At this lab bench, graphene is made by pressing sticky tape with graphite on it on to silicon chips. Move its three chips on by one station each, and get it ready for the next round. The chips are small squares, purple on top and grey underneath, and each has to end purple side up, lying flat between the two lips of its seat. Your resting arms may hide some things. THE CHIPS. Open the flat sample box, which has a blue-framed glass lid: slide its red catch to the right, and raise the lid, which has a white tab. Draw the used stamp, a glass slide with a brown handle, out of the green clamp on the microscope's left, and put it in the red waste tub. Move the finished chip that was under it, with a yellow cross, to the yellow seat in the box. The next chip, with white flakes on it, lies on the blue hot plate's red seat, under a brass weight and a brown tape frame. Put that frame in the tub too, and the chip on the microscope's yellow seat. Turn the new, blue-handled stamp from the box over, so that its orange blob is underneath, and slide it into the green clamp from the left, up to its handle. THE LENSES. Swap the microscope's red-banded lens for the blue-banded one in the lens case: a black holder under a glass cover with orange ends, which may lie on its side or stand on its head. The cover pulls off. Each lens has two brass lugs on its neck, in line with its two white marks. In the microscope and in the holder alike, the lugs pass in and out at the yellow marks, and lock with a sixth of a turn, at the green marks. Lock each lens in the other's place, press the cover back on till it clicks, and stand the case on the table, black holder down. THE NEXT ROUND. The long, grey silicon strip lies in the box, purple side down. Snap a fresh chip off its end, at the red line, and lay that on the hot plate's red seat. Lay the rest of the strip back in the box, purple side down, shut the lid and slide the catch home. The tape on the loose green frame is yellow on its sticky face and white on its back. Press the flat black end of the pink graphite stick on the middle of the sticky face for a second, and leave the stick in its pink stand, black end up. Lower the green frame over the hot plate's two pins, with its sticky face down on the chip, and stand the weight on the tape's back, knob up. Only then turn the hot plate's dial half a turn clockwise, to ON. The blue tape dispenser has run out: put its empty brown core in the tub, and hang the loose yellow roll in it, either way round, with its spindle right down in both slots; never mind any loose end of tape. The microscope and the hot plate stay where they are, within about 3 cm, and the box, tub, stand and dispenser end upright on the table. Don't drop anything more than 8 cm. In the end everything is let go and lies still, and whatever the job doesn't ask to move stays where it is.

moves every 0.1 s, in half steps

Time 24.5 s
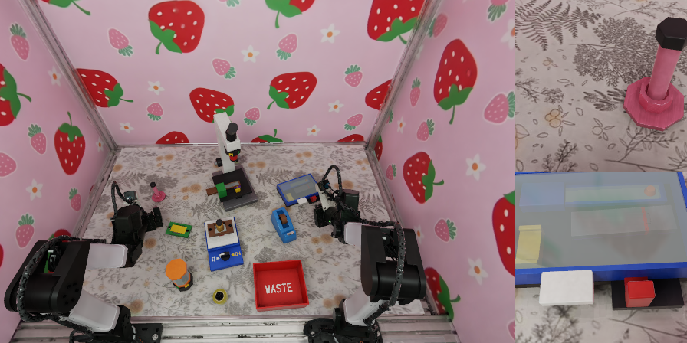C550 R550708387470562573593502536000 L397705381475547585596504526095

R505472507512498500500
R505474505511498498500
R505474505511498498500
R505476505511498498500
R505476505510498500500
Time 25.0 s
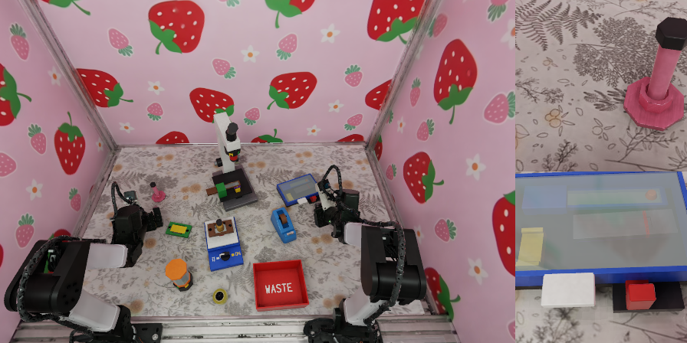C550 R550708387470561573593502537000 L397705381475547585596504526095

R505476505510500500500
R507476505510500500500
R507476505510500500500
R507476505510500500500
R507478505508500500500
R505478505508500500500
R505478505508500500500
R505478505508500500500
R505478505508500500500
R505478505508500500500
R506480503508500500500
R506484503506500499500
R502492502
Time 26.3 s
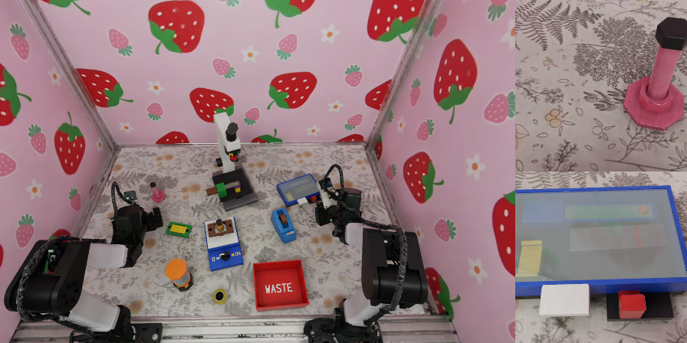C550 R551705388470559575593501537000 L397705381475547585596504526095

hold
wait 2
R494510511
R490520522502496500500
R486528528
R489524524
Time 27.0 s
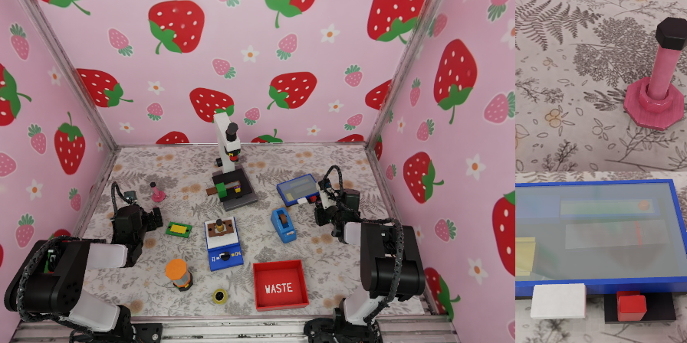C550 R551709389470559575593501537000 L397705381475547585596504526095

R488512528
R486502532506498499500
R488506532
R489510526
R491512527
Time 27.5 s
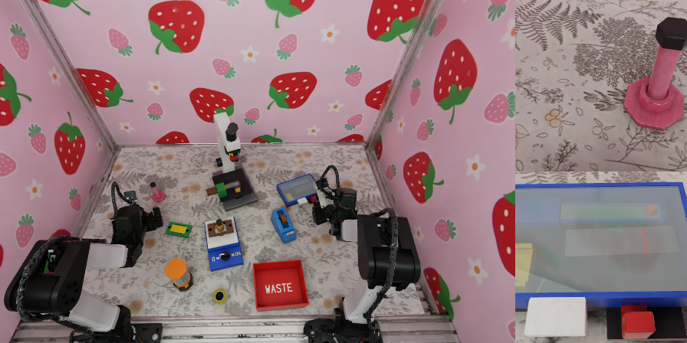C550 R549710392469558575592500538000 L397705381475547585596504526095

R491512527
R491512525
R494508521
R497504518
R499504516
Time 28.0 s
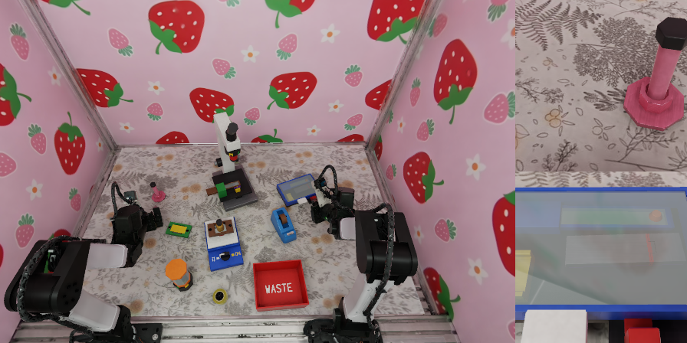C550 R549711394468558575592500539000 L397705381475547585596504526095

R497504514
R498506512
R498506512
R498506512
R498506512
R498506512
R498506512
R498506510
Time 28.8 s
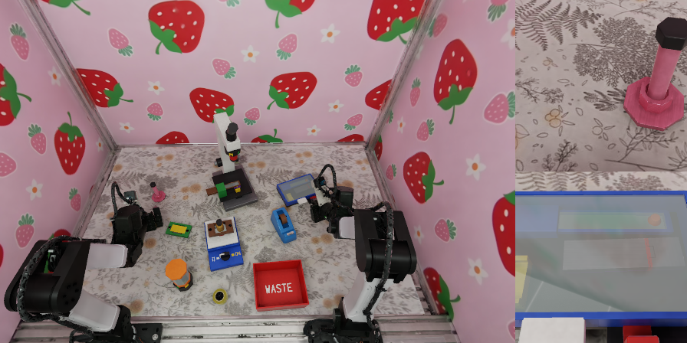C550 R548712395469558575592500539000 L397705381475547585596504526095

R499504506
hold
hold
hold
R499506506500500500506
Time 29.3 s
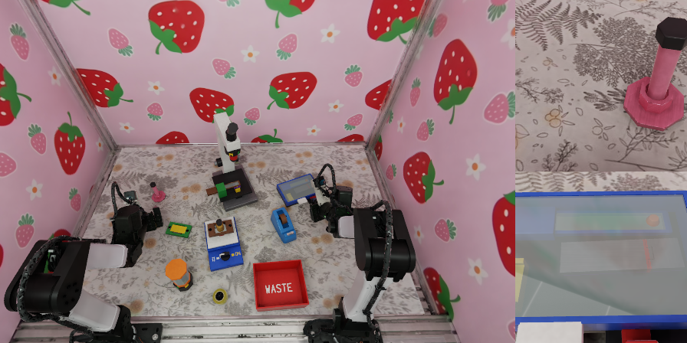C550 R548712395469558576593500538000 L397705381475547585596504526095

R496510509
R495514513
R493514515
R495512517
R495512517
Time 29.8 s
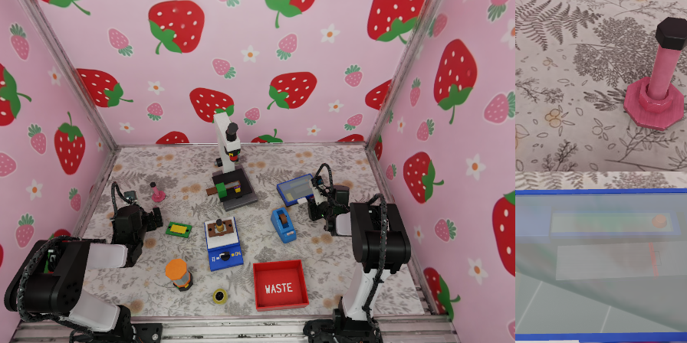C550 R547715398469558575592500538000 L397705381475547585596504526095

R496508511
R499502506
R506498503500500500516
R512498502500502500516
R514500503500502500525
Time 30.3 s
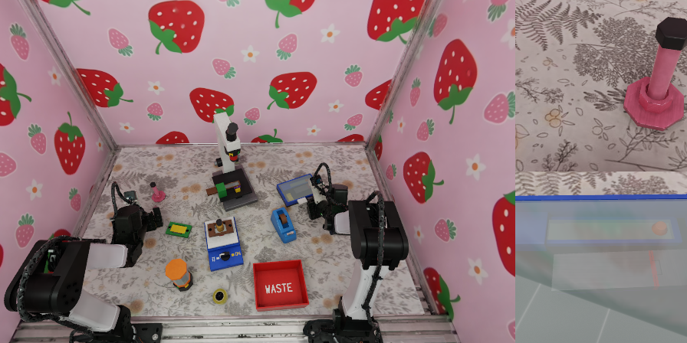C550 R547716400470558576593499538019 L397705381475547585596504526095

R512502500500500500516
R510504500498498502508
R510504500
R508504500
R508504500
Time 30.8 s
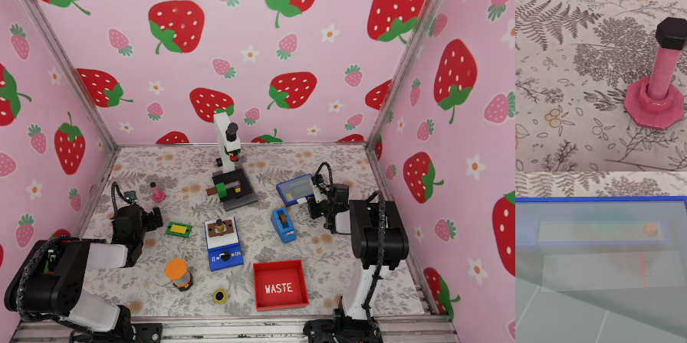C550 R548715400470558576593499537028 L397705381475547585596504526095

R509504498
R509504498
R509504498
R509504498
R509504498498498502495
R508504500498500500495
R506504499498500500495
